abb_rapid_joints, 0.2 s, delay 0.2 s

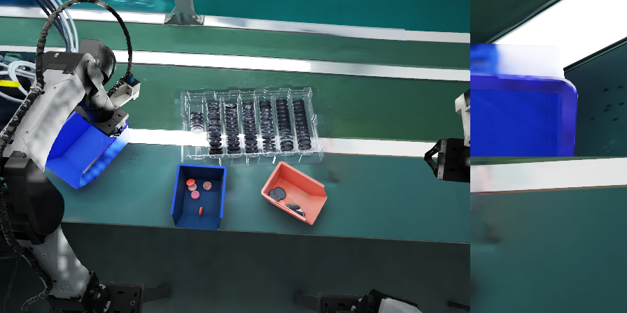R joints -13 78 97 -84 -5 -10, 276 -361 294, 43 -1 -90, -3 -100 -1, 38. L joints -2 117 102 -74 -6 29, 395 316 110, 3 11 -99, -51 -85 -11, 38. Camera 55 -9 803, 38 2 -93, 5 -100 0
T_ROB_R: MoveAbsJ [-13.3,78.4,97.4,-84.3,-5.3,-10.4], vmax, fine, tool0;
T_ROB_R: g_MoveTo 38.4;
T_ROB_L: MoveAbsJ [-1.5,116.5,101.9,-74.2,-6.1,29.4], vmax, fine, tool0;
T_ROB_L: g_MoveTo 38.0;

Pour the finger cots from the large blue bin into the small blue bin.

T_ROB_R: g_MoveTo 39.2;
T_ROB_L: MoveAbsJ [-2.6,117.6,121.2,-91.7,-5.6,28.2], vmax, fine, tool0;
T_ROB_L: g_MoveTo 39.2;
